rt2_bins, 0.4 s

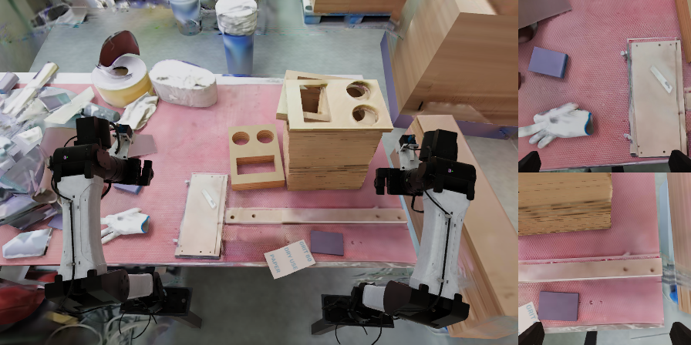R 276 -360 285, 46 -2 -89, 0 -100 2, 95. L 274 351 283, 45 0 -89, -2 -100 -1, 95. Camera -137 -6 954, 54 2 -84, 5 -100 1

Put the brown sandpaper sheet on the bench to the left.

0 128 128 128 128 128 128 0 119 98 116 128 129 126 0
